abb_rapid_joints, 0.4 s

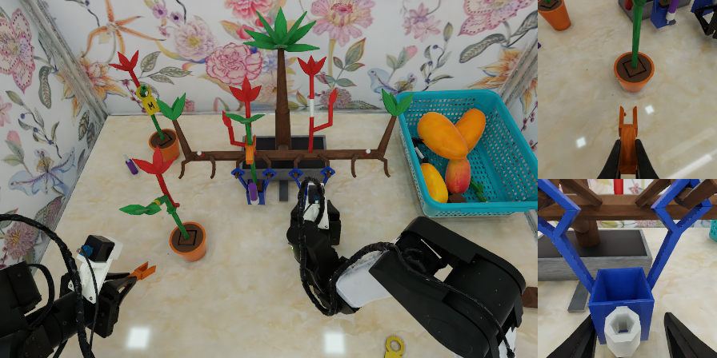R joints 47 123 49 52 47 15, 408 -53 50, 97 -4 -26, -3 -100 3, 56. L joints 25 32 29 -49 36 38, 197 287 137, 70 -32 -64, -43 -91 -1, 13. Camera -2 -1 710, 59 7 -80, 4 -100 -5
T_ROB_R: MoveAbsJ [46.6,122.8,48.8,51.7,46.6,15.0], vmax, fine, tool0;
T_ROB_R: g_MoveTo 55.7;
T_ROB_L: MoveAbsJ [25.0,32.4,28.7,-49.3,35.9,37.8], vmax, fine, tool0;
T_ROB_L: g_MoveTo 13.4;

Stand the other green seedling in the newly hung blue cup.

T_ROB_R: MoveAbsJ [53.0,105.5,34.1,30.8,57.5,30.6], vmax, fine, tool0;
T_ROB_R: g_MoveTo 35.8;
T_ROB_L: g_MoveTo 0.0;
